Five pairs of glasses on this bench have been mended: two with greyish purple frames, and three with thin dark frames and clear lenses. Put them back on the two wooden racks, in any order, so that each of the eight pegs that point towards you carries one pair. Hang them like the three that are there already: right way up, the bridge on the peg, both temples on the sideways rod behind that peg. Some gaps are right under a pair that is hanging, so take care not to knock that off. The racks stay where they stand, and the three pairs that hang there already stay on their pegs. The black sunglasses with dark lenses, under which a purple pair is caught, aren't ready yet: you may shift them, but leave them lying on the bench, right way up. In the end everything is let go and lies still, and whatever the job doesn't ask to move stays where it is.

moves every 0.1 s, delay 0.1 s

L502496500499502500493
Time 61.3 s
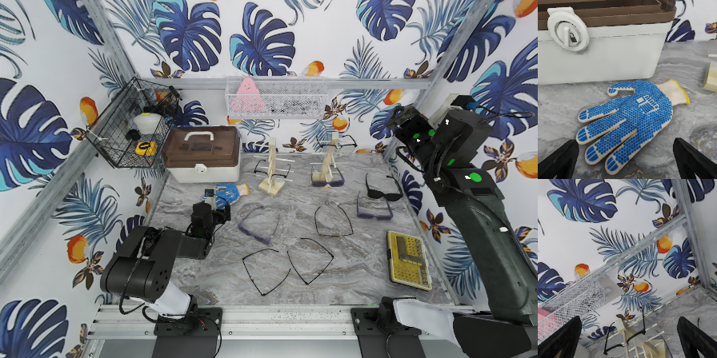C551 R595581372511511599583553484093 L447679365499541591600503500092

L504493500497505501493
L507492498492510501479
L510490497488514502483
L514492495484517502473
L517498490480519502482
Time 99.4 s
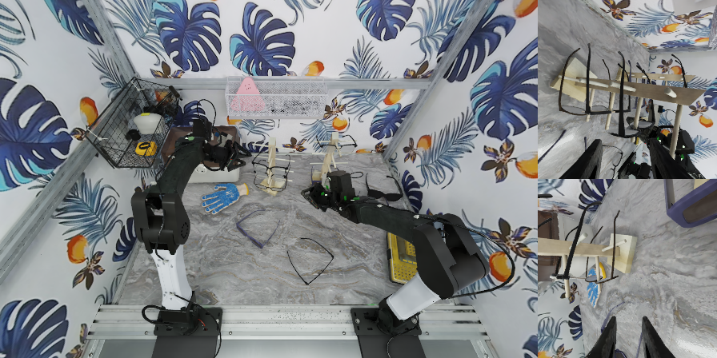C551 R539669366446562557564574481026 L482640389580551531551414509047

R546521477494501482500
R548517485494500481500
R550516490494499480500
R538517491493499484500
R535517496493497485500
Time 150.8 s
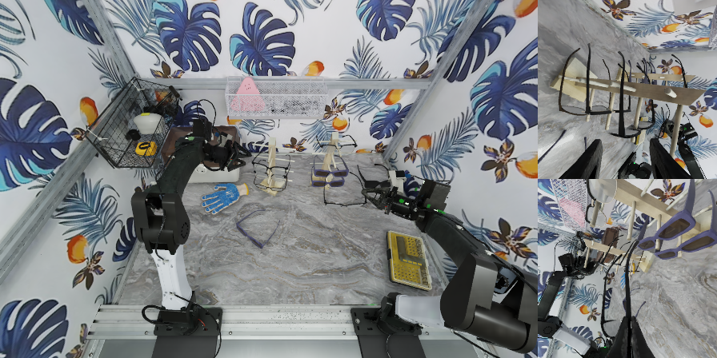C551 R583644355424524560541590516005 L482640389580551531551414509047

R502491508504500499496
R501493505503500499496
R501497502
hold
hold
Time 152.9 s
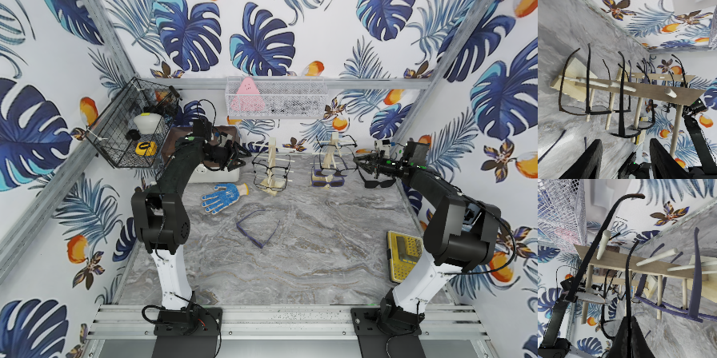C551 R583641391420526554535593507005 L482640389580551531551414509047

R499512509481500502496
R499513508482500501496
R498514508482500501496
R498516507483500500496
R498517505484500500496
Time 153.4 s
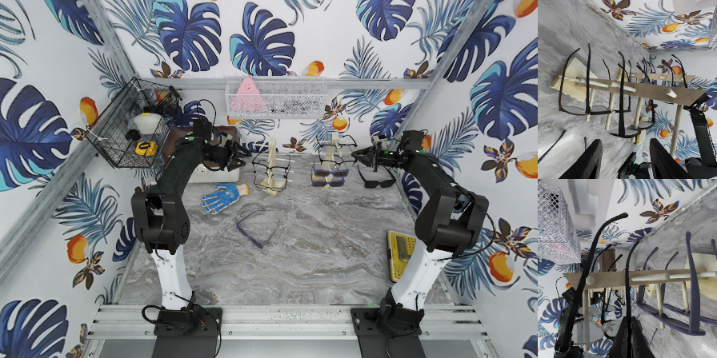C551 R583641398420533550534594492005 L482640389580551531551414509047

R499516502486500500496
R499515500488500500496
R500513501490499499496
R499512501492499498496
R499511502492499498496
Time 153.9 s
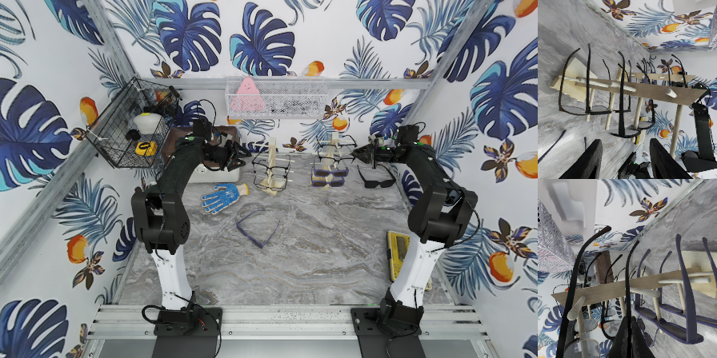C551 R583643402421539547535592483005 L482640389580551531551414509047

R498512499493499499496
R498511498494499499496
R499511495494499500496
R499510495495499500496
R499508496496499500496
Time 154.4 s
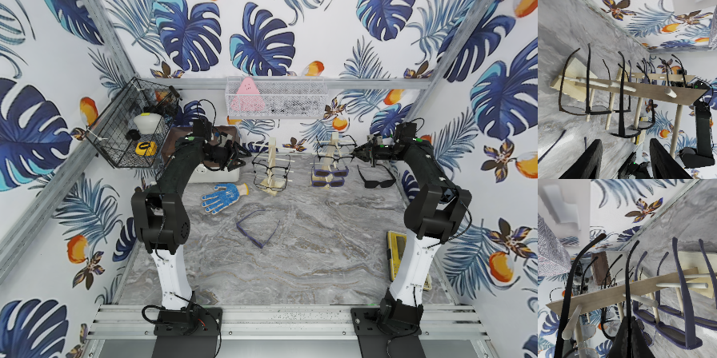C551 R583644403421542545536591480005 L482640389580551531551414509047

R499508496497499500496
R500507497
R500505498
R500503498
R500502499
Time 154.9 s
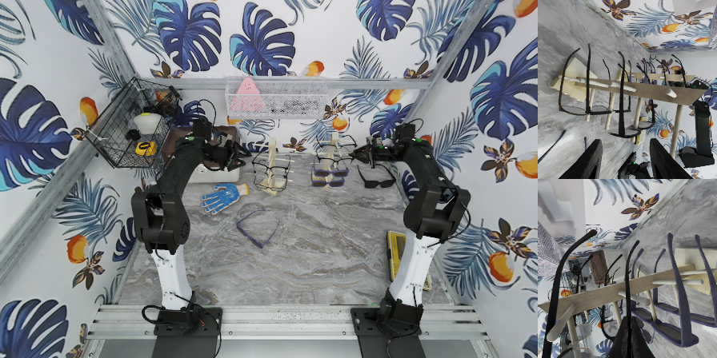C551 R583645402421543543537590478005 L482640389580551531551414509047

hold
hold
R500501500500500500524
R500501500500500500524
R500500500500500500518
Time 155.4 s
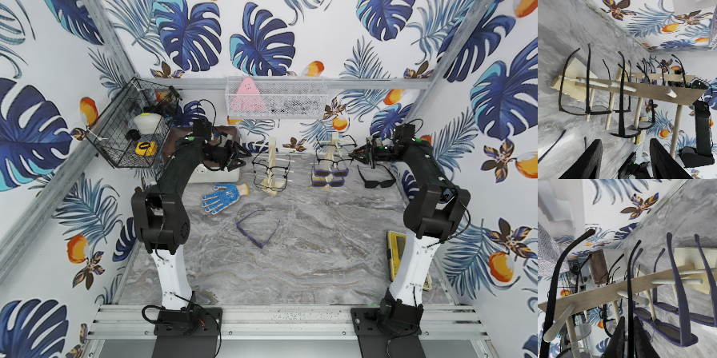C551 R583645402421543543537590478027 L482640389580551531551414509047

hold
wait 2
R506497499500501500500
R511494499501502500500
R510494499
R507494499
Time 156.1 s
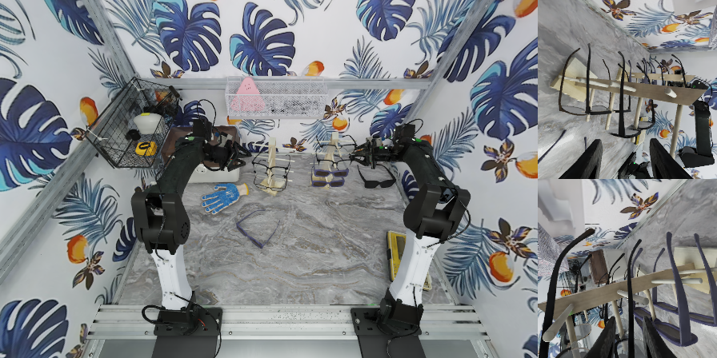C551 R583646402421543543537590478027 L482640389580551531551414509047

R506494499
R505494499
R505494499
R505494499
R504494499
R502494499
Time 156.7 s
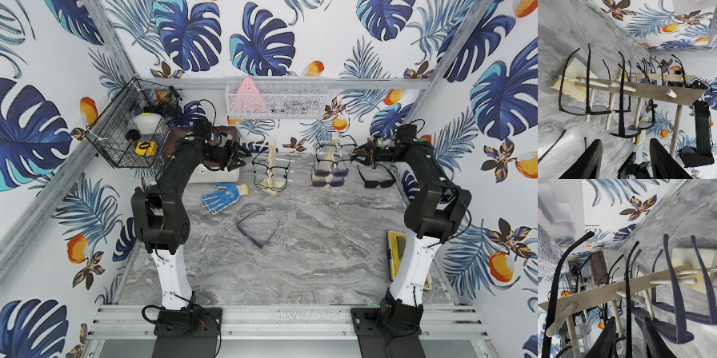C551 R585646402421543544537590477027 L482640389580551531551414509047

R500494499
R499494499
R499494500
R499494500
R499494500
R499494500
R499494500
R499495500
R499496500
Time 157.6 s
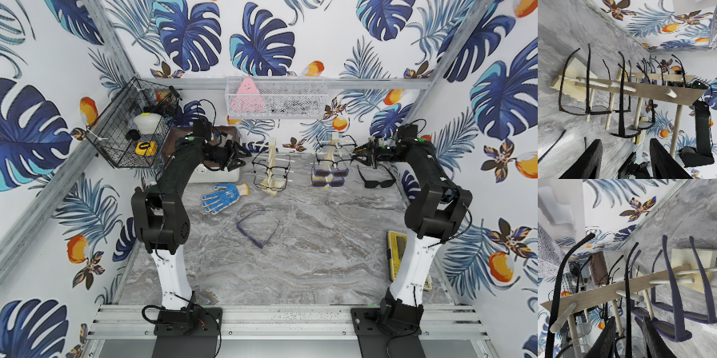C551 R585645402421543544537590478027 L482640389580551531551414509047

R499497499
R499497499
R499497499
R499498499
hold
hold
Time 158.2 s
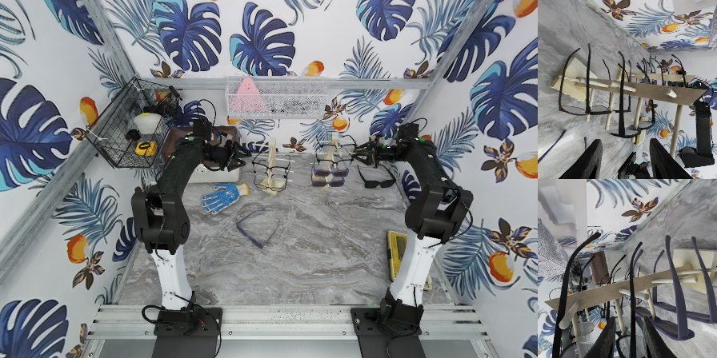C551 R585644401421543545537591479027 L482640389580551531551414509047

hold
R500502500
R501502500
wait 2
R500502500
hold
R505506500498499501506 L497497496500499501500
R509511501496498502506 L494495493501497502500
R513503491496498502506 L488489481501496504500
R515502482496498502500 L482479471502494505500
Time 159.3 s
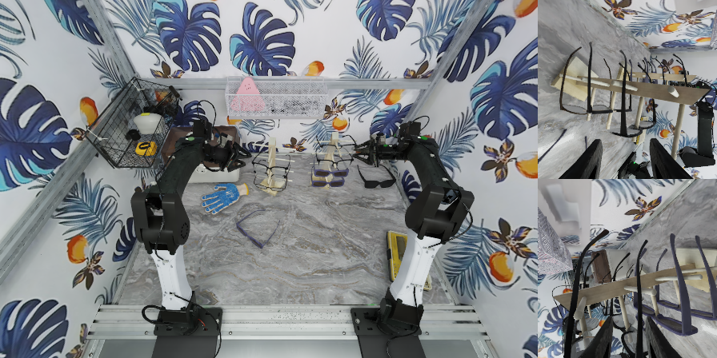C551 R586640401421541545537591481034 L481641387579552531552415511047

R511507479494499502500 L482474474504494505500
R504505475496499500500 L481470472505494505500
R498500472499500498500 L480475471503494505500
R496494469501500496500 L478480466501493506500
R498493479504500495500 L481486473500494505500
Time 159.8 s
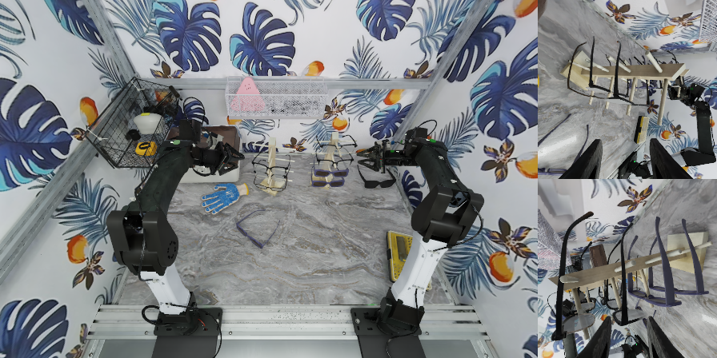C551 R588642390420543541535590475035 L475631376575554539555417511047

R493497481504501493500 L481484473501495504500
R487506477501502492500 L481483472500496502500
R480511470499503491500 L478482467499496502500
R483506479500503492500 L482483471499497501500
R481504481501504491500 L482480470499498500500
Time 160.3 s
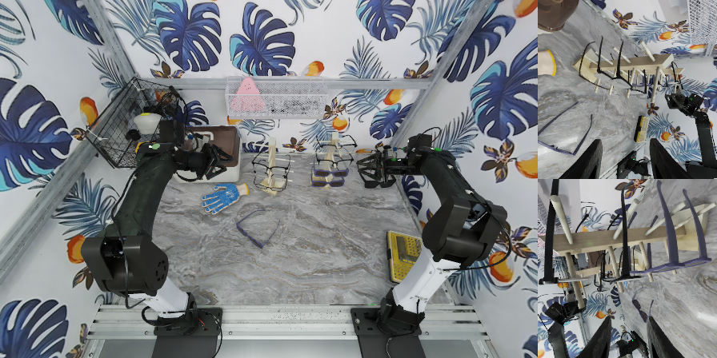C551 R582640377422547542541588476035 L467622366570555545556418513047

R483507480500505491500 L481480470498499498500
R480511474498506491500 L478476467498499496500
R485508482499505492500 L484475472500500496500
R484508484500506493495 L487472471501501495500
R482512484500507493495 L489472471501502494500
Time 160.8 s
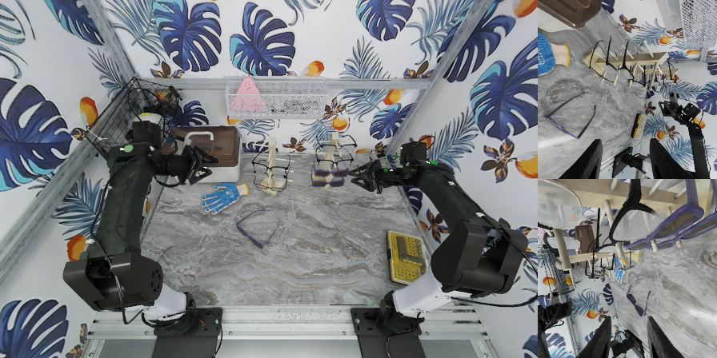C551 R573640366427553544547585476034 L458616358570555546553417518047

R476517478499508493500 L485473469500502494500
R483511486500507494500 L489478474500502495500
R483510490502509495500 L498484480500503496500
R482513492502511495500 L505491486500504497500
R475518486501511495500 L506493491500503497500
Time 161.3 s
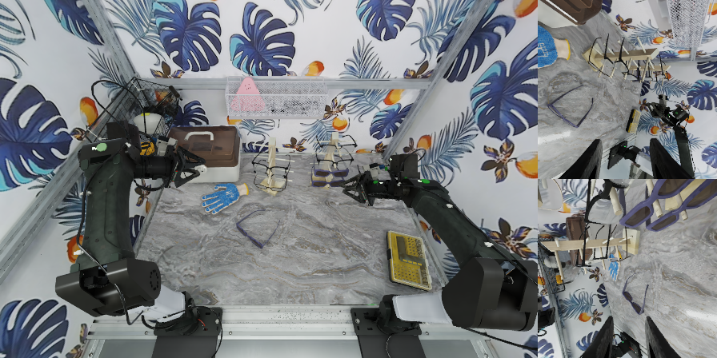C551 R563645355432557546551582474032 L453611351572553546550415519047

R481512493502510496500 L504493493501502498500
R483510498504512497500 L504492495501502498500
R481513499504514498500 L504492496
R475517493504514498500 L503493497
R481511498504513499500 L502497498
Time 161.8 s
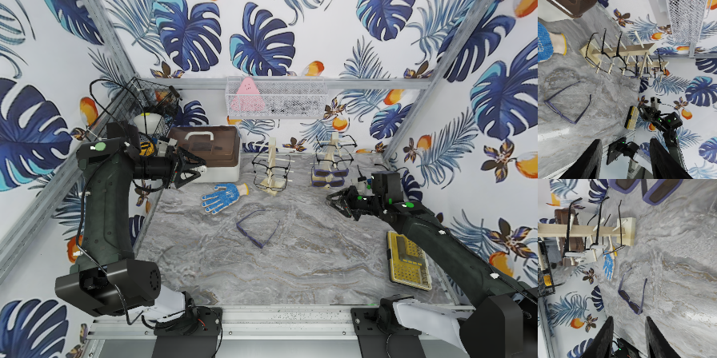C551 R550651345436560549553580472032 L454609350573551545549415518047

R483509502505515499500
R480510504506517500500
R473514498506517500500
R481510502506515501500
R484509506507517501500
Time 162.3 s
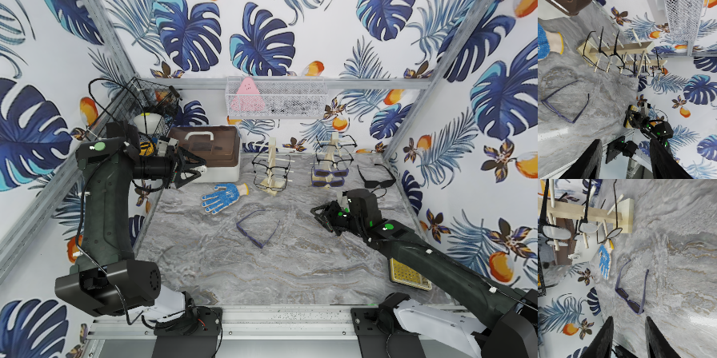C551 R539657338440560553553580471032 L454609350574551544548414518047

R482510507508519502500
R474516502507518502500
R479516503505516501500
R483516506506518501500
R481515505507519502500
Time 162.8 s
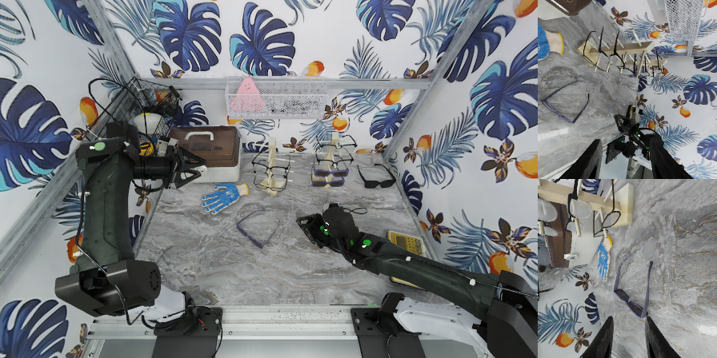C551 R528663333446557561551581470032 L454609350574551544548414518047

R475520500507519502500
R481517502506517502500
R482512504507519503500
R478509504509519504500
R471509501509518505500
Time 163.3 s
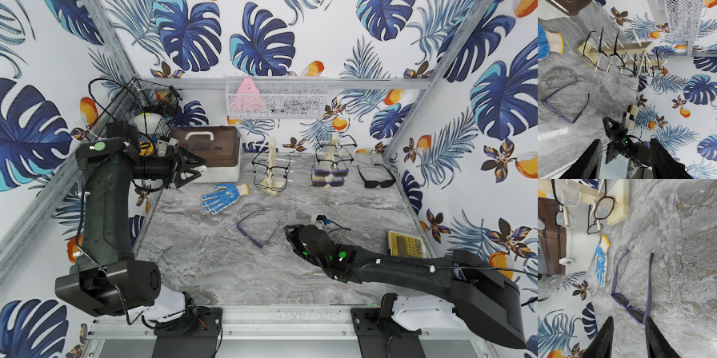C551 R517670329454555569548581468032 L454609350574551544548414518047

R477502504509516506500
R484499507509516506500
R488500508508516506500
R488505505507514504500
R490507503506512503500
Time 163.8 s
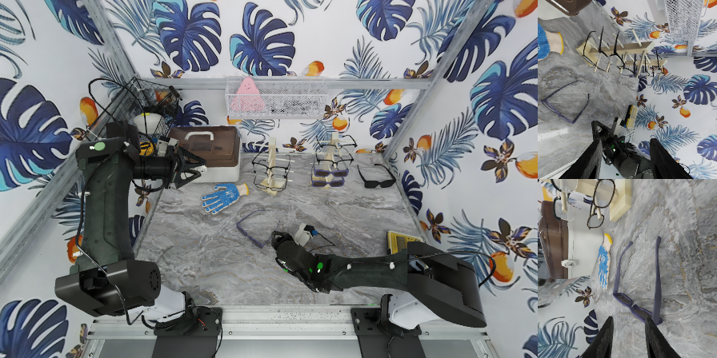C551 R506675326460549577543585468032 L454609350574551544548414518047

R495505504505511502500
R499505506505509502500
R501507507504508501500
R503510506504507501500
R503512505504507500500
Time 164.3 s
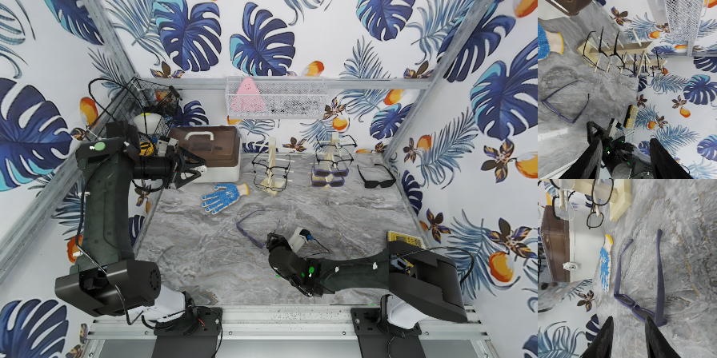C551 R504677326462547580540586469032 L454609350574551544548414518047

R503513504504506500500
R504513504503506499500
R505511503503506499500
R506509503503506499500
R507508503502506499500
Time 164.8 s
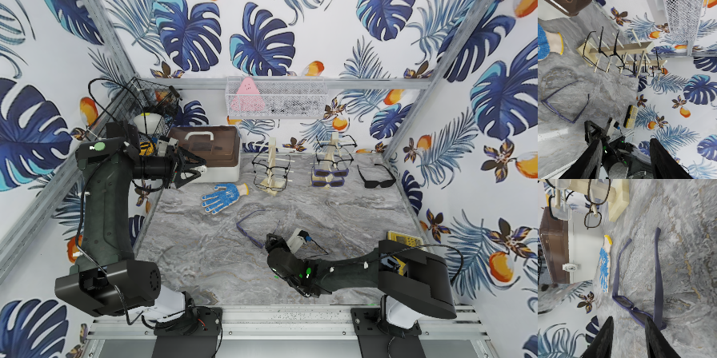C551 R503678327462545581538587469032 L454609350574551545548414518047

R507509503502505498500
R507509502502505498500
R506508502502504498500
R505505501501503499500
R504501501
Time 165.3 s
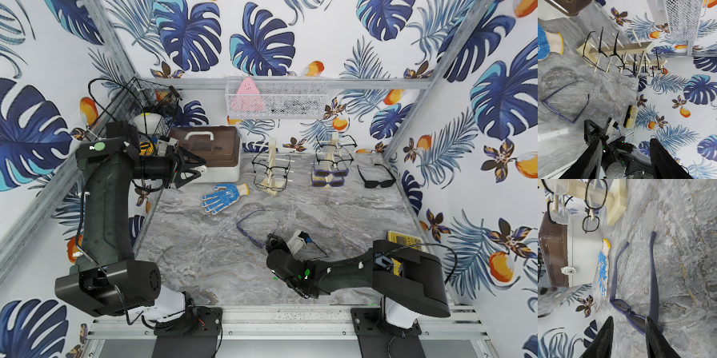C551 R504680327466544583538587469032 L454609350574551545548414518047

hold
hold
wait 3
R499505501
R499509502499500502500
R497517504499500503500
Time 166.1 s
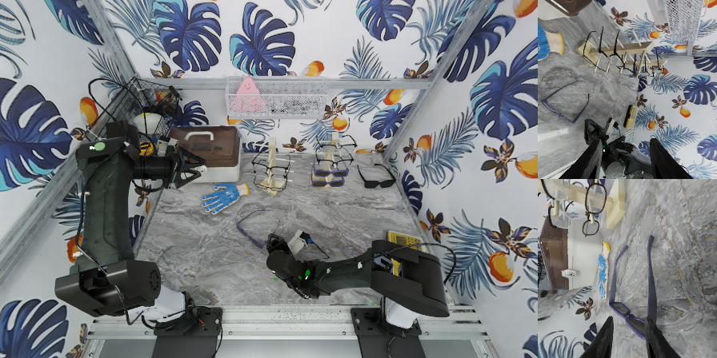C551 R504681327467544583537587469032 L454609350574551544548414518047

R497522505499501504500
R496521506499501505500
R495513505500500505500
R493506506500500505500
R492504507500500504500
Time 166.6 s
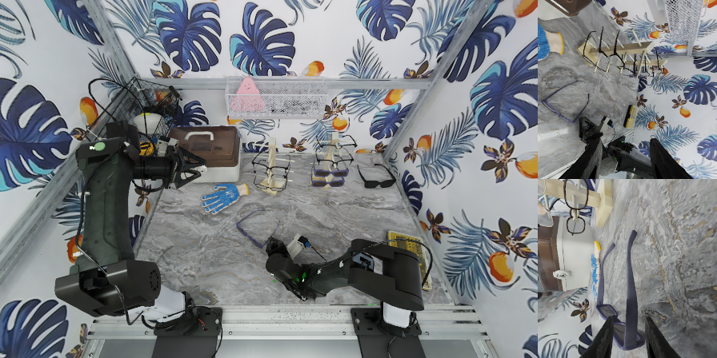C551 R504688328466543584535588469032 L454609350574551544548414518047

R491505508500500503500
R490505509
R488503509500499503500
R488502509500499503500
R489501508
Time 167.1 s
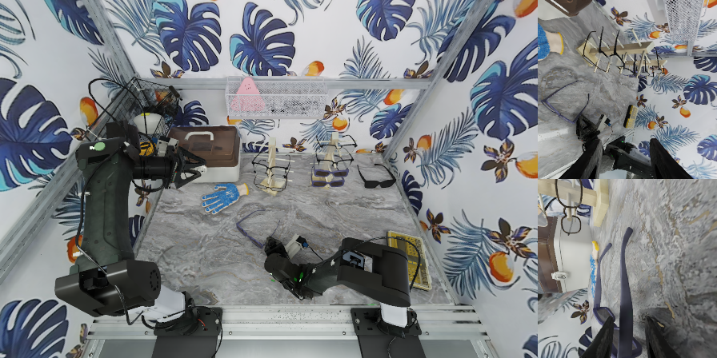C551 R502691329467543584534589468032 L454609350574551544548414518047

R491500506
R493499505
R494499504
R494499504
R495500504
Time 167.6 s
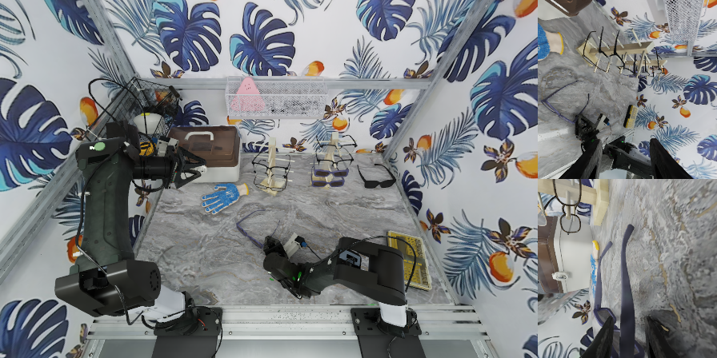C551 R501691330466542584533589469032 L454609350574551544548414518047

R496500503
R497500502
hold
hold
hold
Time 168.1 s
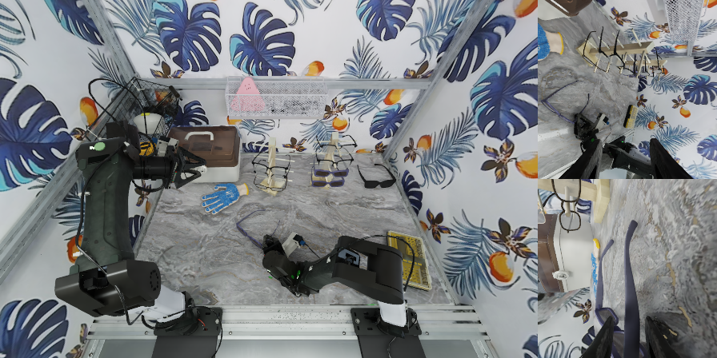C551 R500691331465542583533589469032 L454609350574551544548414518047

hold
hold
R501501500500500500469
R501501500500500500469
R501500500500500500488
